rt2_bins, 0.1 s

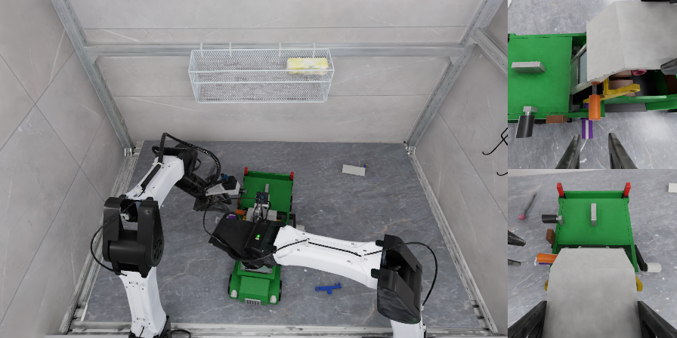R 276 51 173, 72 -9 -68, -13 -99 -1, 84. L 359 147 148, -10 -70 -71, -99 15 -1, 29. Camera -111 65 899, 63 0 -78, 0 -100 0

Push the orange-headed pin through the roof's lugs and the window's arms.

0 128 128 128 128 128 128 139 127 126 125 128 128 128 173
